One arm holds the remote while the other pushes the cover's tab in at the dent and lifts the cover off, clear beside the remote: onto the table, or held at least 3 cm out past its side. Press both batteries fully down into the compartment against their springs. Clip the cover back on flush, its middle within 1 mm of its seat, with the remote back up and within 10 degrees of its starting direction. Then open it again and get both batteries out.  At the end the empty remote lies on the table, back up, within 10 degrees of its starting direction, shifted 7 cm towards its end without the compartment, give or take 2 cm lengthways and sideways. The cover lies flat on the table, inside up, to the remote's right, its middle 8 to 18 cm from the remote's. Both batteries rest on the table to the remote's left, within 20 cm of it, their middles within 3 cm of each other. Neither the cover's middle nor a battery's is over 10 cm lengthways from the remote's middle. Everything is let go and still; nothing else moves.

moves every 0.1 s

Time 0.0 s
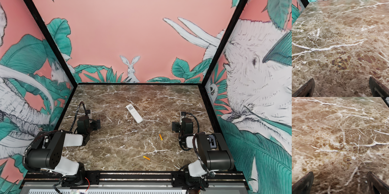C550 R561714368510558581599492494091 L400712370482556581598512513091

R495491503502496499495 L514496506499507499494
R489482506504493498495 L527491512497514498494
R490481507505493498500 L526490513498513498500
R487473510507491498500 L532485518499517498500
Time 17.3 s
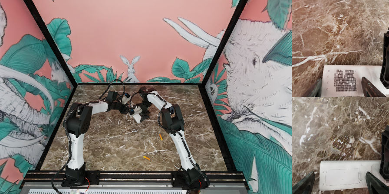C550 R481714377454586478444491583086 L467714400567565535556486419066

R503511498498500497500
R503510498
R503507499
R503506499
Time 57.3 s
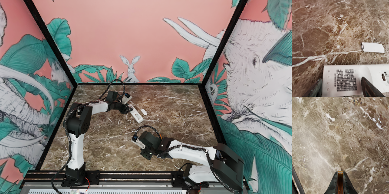C550 R490707319456586524548499588009 L467714400567565536557486419065

R495504533501506499500
R490494537504506503500
R486488544506507507500
R482486547507507508500
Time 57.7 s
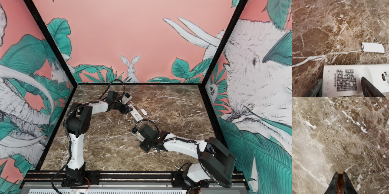C550 R489707330458586529555498583009 L467714400567565536557486419065

R483487547507507508500
R482486547507507508500
R482487549507508508500
R482488549507508508500
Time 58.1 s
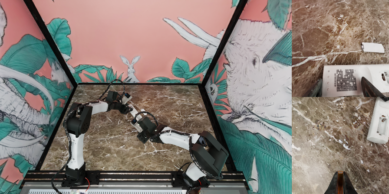C550 R486705344457582537563498578009 L467714400567565536557486419065

R483489549507509508500
R484491549508509508500
R484491550508510509500
R484491551508510509500
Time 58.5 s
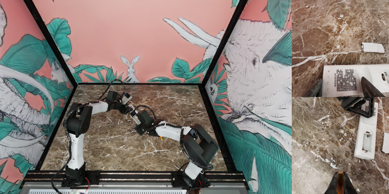C550 R482705358456578544569498572009 L467714400567565536557486419065

R484491553508511509500
R484490553508511509500
R485490552508511509500
R489491537507508508500
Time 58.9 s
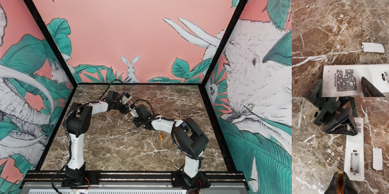C550 R479704372457574552576499565009 L467714400567565536557486419065

R491492534506507507500
R491494531506507506500
R490494534506507506500
R492495531505507506500
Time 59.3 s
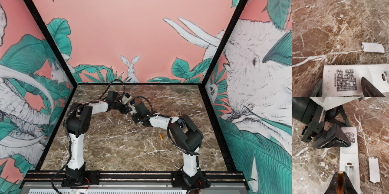C550 R477704380458571557580500560009 L467714400567565536557486419065

R495494524505505505500
R496497519504504504500
R496500515503504503500
R495503514502503502500
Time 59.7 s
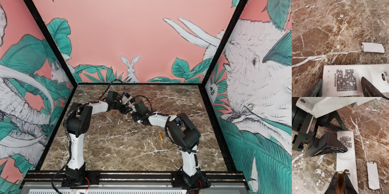C550 R476706383458570558582500558009 L467714400567565536557486419065

R496502512502503502500
R498502509502502502500
R500501507502502501500
R501503505
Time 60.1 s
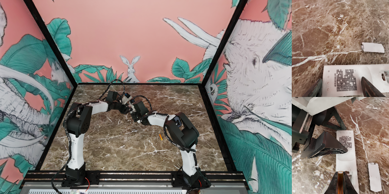C550 R476707384459570558582500557009 L467714400567565536557486419065

R501502505
R501503505
R501503505
R501503504
R501503504
R501503504
R501503504
R501503504
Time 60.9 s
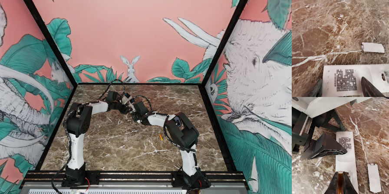C550 R476706384459569559582500557009 L467714400567565536557486419065

R501504503
R501504502
R501503501
hold
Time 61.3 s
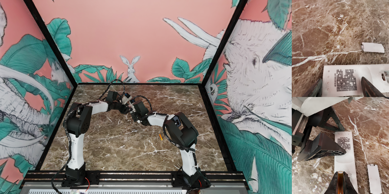C550 R476708385459569560583500556009 L467714400567565536557486419065

hold
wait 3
R503501501500501499500
R505501502501502497500
R505501502501502498500
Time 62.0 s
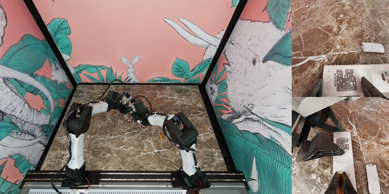C550 R477708386460569561583499555009 L467714400567565536557486419065

R503501501
R502501500
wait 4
R501500501
R501503500500500499500
R501506500499500499500
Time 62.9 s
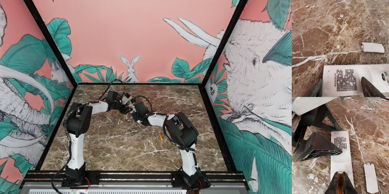C550 R477708386462569562584498554009 L467714400567565536557486419065

R501509499
R501511499498500498500
R502510497498500498500
R502508496497500497500
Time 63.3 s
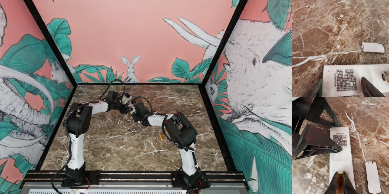C550 R478711385463570561584498554009 L467714400567565536557486419065

R502506496497500497500
R503507495496500497500
R503507494496499497500
R502506494496499497500
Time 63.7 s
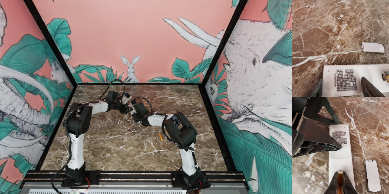C550 R479712385464572560584497554009 L467714400567565536557486419065

R502505495497499498500
R501504496497499498500
R501504496497499498500
R501504496497499498500
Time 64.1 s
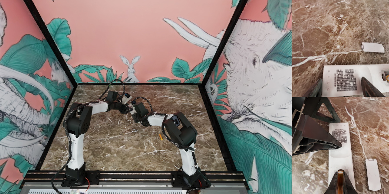C550 R479712384464572559584497554009 L467714400567565536557486419065

R500503497
R500503497
R500503497
R500503497
R500502497
R500503497
R500502497
R500502497
R500502497
R500502497
R500502497498499499514
R500502497498499499510
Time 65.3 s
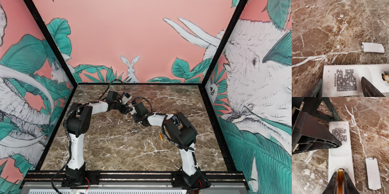C550 R480713385466573559584497553017 L467714400567565536557486419065

R499502498499499499506
R497501497
R497501497
R497501497
R497501497
R497498499500499501500
R497495500501500501500
R496477502503499503500
R495459504506499505500
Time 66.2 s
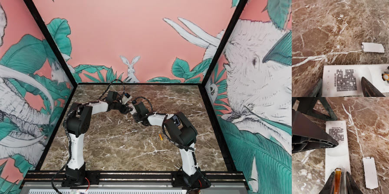C550 R480713385467574559585496553020 L467714400567565536557486419065

R493457506503498504500
R492456508501497503500
R489461512496496501500
R490472510491495498500
